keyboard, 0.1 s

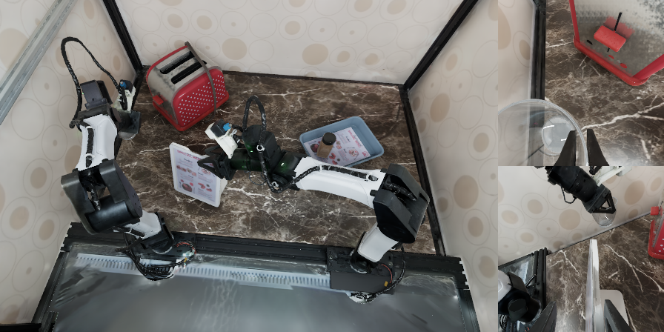R -109 667 376, -92 32 24, 33 28 90, 44. L -362 732 548, 1 79 61, 98 10 -14, 8. Camera 897, 1 89 46, 100 -1 0

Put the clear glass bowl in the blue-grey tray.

R> d18 r12 w1 l1 L> d23 r8 s7 e4 x8
